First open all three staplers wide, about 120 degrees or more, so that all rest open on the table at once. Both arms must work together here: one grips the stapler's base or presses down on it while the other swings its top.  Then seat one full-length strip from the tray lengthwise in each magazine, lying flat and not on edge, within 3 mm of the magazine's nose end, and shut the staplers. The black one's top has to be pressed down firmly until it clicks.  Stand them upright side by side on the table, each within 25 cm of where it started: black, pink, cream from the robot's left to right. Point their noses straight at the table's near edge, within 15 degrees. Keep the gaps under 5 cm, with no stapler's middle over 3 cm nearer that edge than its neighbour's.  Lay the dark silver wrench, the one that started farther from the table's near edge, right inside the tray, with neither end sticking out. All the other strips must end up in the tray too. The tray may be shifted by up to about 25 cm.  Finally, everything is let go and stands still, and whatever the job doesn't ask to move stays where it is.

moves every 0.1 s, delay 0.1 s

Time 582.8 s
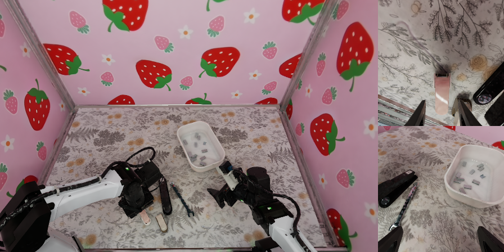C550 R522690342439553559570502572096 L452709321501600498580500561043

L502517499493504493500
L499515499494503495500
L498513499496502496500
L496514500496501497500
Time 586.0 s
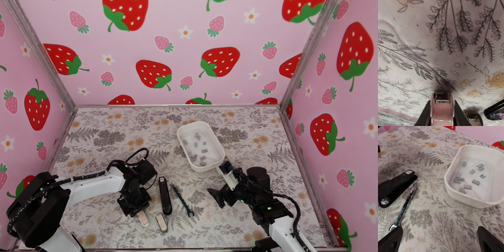C550 R522690342439553559570502572096 L449716320506598484580505560027

L497457498499501501490
L502457505501500499490
L507453512503500497490
R492496505504504500500 L511459523504498497490
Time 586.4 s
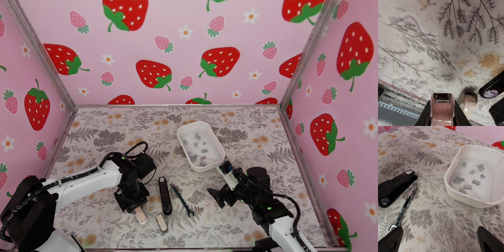C550 R522690342439553559570502572096 L449705321505598483580506560027

R484490511508508501500 L511467530503497498490
R479486516511511502500 L511477534501496499490
R476486516512511503500 L510487534499495501490
R473488513513511504500 L509492533498496501490
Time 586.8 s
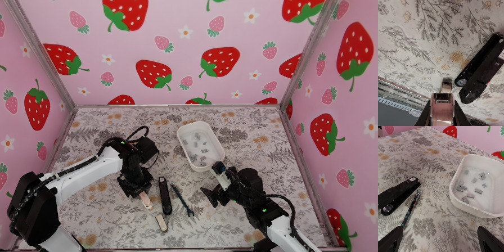C550 R515686342438548562569496572096 L454696331509599487578501563027

R468488509513509505500 L509492533498496501490
R479491508510509505500 L506493524498497501490
R480492506509507505500 L507493524499497500490
R477495503509505504500 L507492525499497500490
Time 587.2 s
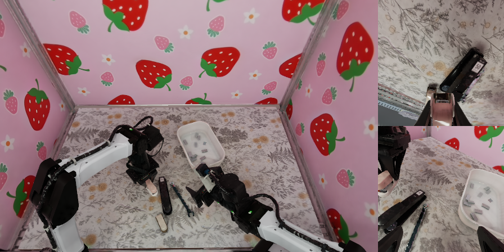C550 R503684343438542567570491571096 L458696342508599486575503566027

R467498498508502503500 L510492532500496500490
R472496498507502503500 L508493528500496500490
R473493500508503505500 L509494528500496500490
R470488501509502506500 L510494531501496500490
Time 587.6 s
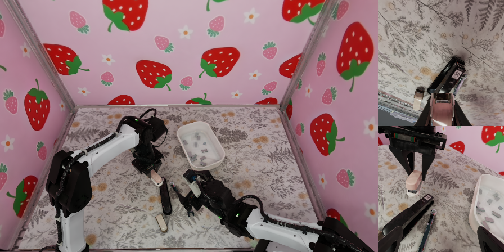C550 R493687340437540566567486573096 L461696352509599486573503569027

R463489499509500506500 L513493539502496499490
R470488500507501506500 L510494531502496499490
R473496504505501505500 L503494516500497500490
R476503506503500503500 L498494503
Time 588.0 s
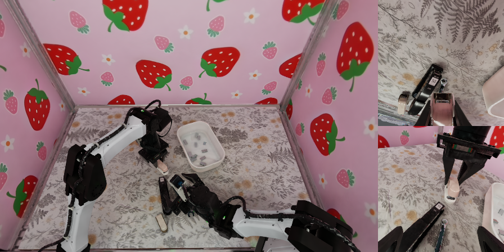C550 R482688338434537566565483574096 L466696363511599489571500570027

R477510506502499501500 L497493499
R480510503501498501500 L498493501
R483505502502498502500 L499494502
R487499501502499503500 L499494502
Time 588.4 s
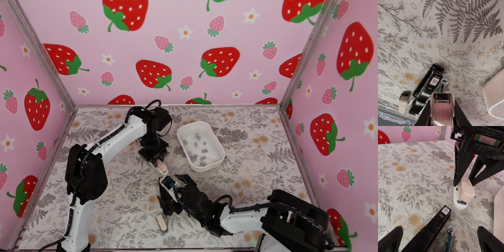C550 R475694339434539564563482576096 L465696363510599488571502570027

R490500503502499502500 L500495502
R492501505 L499498501
R493503506
R494504506501500501500
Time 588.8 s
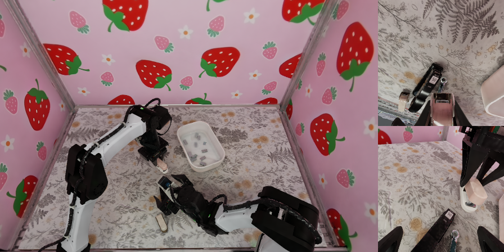C550 R472695340433539564562482576096 L465694363510599488570501571027

R495503506
R495502508
R496503508501501501500
R498501506
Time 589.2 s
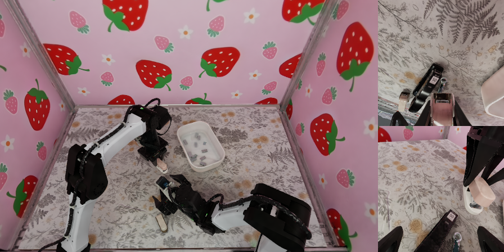C550 R471698341434540563562482577096 L465694363510599488570502572027

R498499504
R500499503
R500499503
R500499503
R500499503
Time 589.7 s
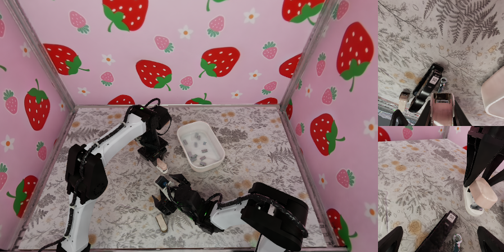C550 R470697341433540563562482577096 L465694363510599488570502572027

R500499502
hold
hold
hold
